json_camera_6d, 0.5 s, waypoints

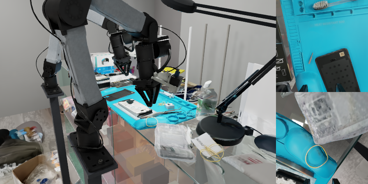R 45 34 709, 14 95 26, -50 30 -81, 27. L -65 -97 1061, 23 87 43, 43 31 -85, 36. Camera 371, 0 -94 -34
{"right": {"position": [0.045, 0.034, 0.709], "rotation": [0.855, 0.016, -0.518, -0.498, 0.299, -0.814], "gripper": 0.027}, "left": {"position": [-0.065, -0.097, 1.061], "rotation": [0.873, -0.377, 0.309, 0.433, 0.306, -0.848], "gripper": 0.036}}

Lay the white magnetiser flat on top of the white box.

{"right": {"position": [0.060, 0.042, 0.666], "rotation": [0.873, 0.029, -0.487, -0.473, 0.294, -0.830], "gripper": 0.028}, "left": {"position": [-0.012, -0.075, 1.001], "rotation": [0.828, -0.527, 0.192, 0.406, 0.327, -0.853], "gripper": 0.038}}
